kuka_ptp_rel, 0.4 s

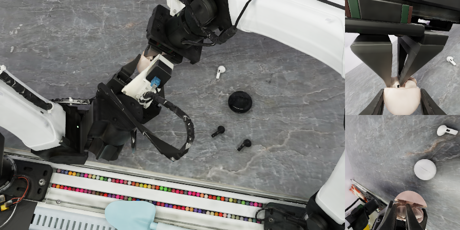R joints 47 100 76 -38 -22 52, 249 47 119, 5 58 -82, 0 -82 -58, 15. L joints -74 93 20 52 -62 12, 224 52 99, 96 -19 -18, -26 -82 -51, 49. Camera -148 -61 695, 43 8 -90, 17 -99 0

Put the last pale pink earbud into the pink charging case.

R: PTP_REL {A1 0.61, A2 0.01, A3 -0.28, A4 0.58, A5 0.52, A6 0.49}
R: GRIP(28.2)
L: PTP_REL {A1 0.02, A2 0.00, A3 -0.01, A4 -0.22, A5 -0.20, A6 -0.02}
L: GRIP(7.8)
